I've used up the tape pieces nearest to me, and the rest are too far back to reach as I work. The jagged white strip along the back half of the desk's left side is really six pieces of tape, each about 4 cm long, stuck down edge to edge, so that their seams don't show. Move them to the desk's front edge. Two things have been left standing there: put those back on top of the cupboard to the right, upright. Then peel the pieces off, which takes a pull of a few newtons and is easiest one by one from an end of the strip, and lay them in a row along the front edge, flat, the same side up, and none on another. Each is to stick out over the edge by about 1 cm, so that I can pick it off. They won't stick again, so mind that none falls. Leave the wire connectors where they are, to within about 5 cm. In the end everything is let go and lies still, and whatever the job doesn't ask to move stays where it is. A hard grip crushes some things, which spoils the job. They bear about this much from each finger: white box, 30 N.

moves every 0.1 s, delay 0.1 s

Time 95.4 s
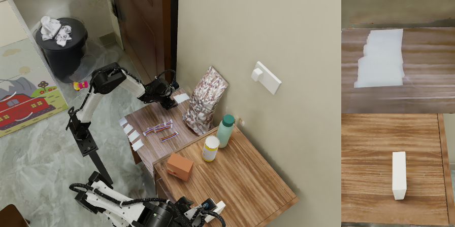C557 R520720298560569540556500417094 L500807474562571534550497414076

L499518519502493502500
L499518518502493502500
L499519517501494503500
L497517514501494503500
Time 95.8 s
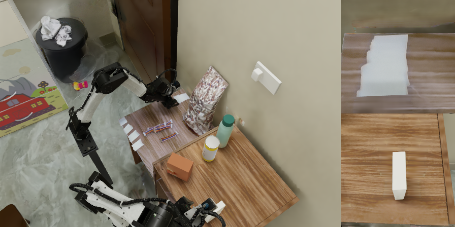C557 R520720298560569540556500417094 L501808477561571534551497414076

L496515513501494502500
L495515510502494502500
L495515510502494502500
L495515510502494502500
L495515510501494502500
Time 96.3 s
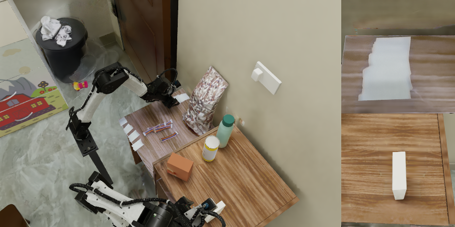C557 R520720298560569540556500417094 L501809477560572535552498415076

L496512509502495502500
L499504508502496500500
L502497507502498498500
L504494506502499498500
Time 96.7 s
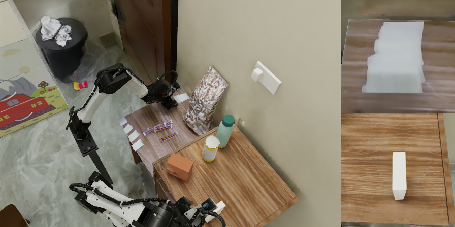C557 R520720298560569540556500417094 L499813479556574537556500417076

L503495503
L502497501
hold
hold
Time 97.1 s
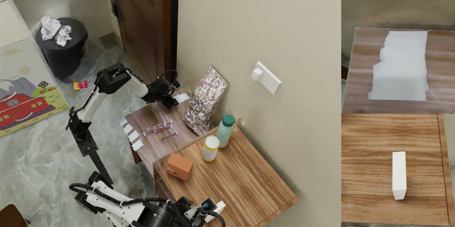C557 R520720298560569540556500417094 L500812480557572539556500417076

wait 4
L505503502
L510507506
L514510509
L512514508
L507515506
